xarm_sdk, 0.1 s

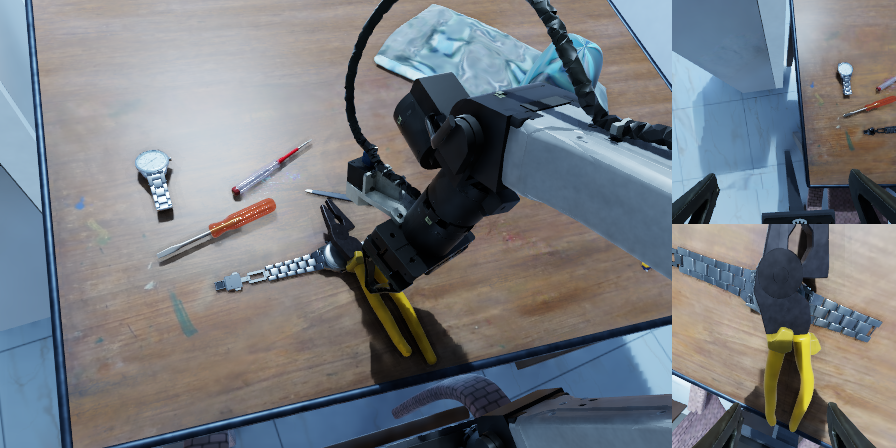R 217 -171 67, -8 20 -98, 35 -91 -21, 62. L 273 268 310, 47 -1 -88, -1 -100 0, 93. Camera 65 21 568, 40 -25 -88, -26 -95 15
right.set_servo_cartesian([216.9, -171.4, 67.0, -167.7, 0.5, 21.0])
right.set_gripper_position(563)
left.set_servo_cartesian([273.4, 267.8, 309.8, -180.0, -28.1, -0.7])
left.set_gripper_position(850)

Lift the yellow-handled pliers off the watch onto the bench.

right.set_servo_cartesian([217.2, -171.3, 60.5, -167.7, 0.6, 21.1])
right.set_gripper_position(568)
